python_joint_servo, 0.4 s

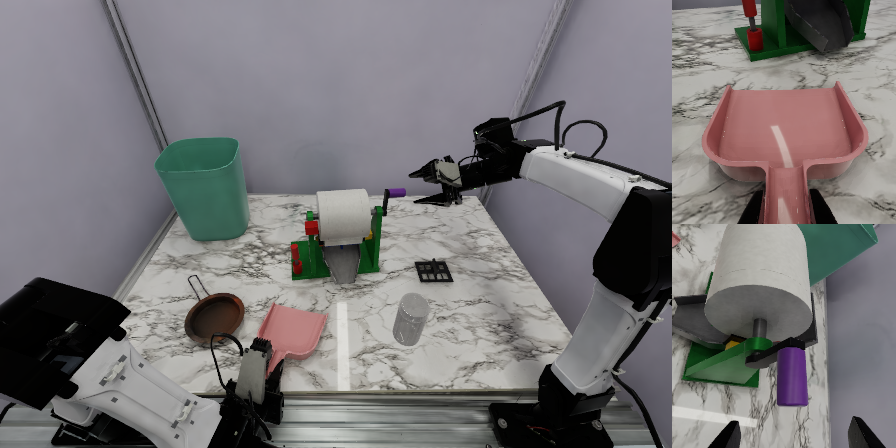R joints 11 102 93 -41 -51 -87, 412 -192 261, 27 83 -48, 78 10 62, 60. L joints -105 105 41 -28 -70 -94, 92 124 43, 92 -23 -33, -24 -97 1, 23. Camera -176 7 636, 77 -1 -64, 0 -100 1
right.servo_j([0.191, 1.773, 1.617, -0.713, -0.882, -1.511])
right.gripper.move(0.060)
left.servo_j([-1.839, 1.839, 0.708, -0.488, -1.223, -1.638])
left.gripper.move(0.023)

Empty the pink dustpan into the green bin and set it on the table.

left.servo_j([-1.839, 1.839, 0.708, -0.493, -1.222, -1.638])
left.gripper.move(0.017)
